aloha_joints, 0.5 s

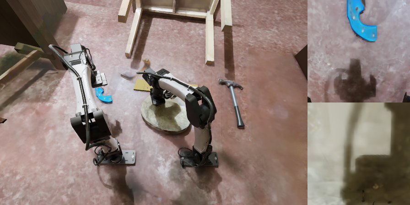R joints 38 112 89 -66 1 115, 293 10 82, 1 1 -100, -97 -23 -1, 21. L joints 20 89 97 -85 0 0, 287 325 243, 21 9 -97, 34 -94 -1, 91. Camera -162 40 915, 48 -1 -88, 2 -100 2
[0.344, 1.559, 1.696, -1.485, 0.000, 0.002, 0.99, 0.664, 1.961, 1.550, -1.156, 0.009, 2.006, 0.23]

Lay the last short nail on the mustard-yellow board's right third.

[0.344, 1.559, 1.696, -1.485, 0.000, 0.002, 1.00, 0.667, 1.981, 1.501, -1.118, 0.010, 1.991, 0.23]
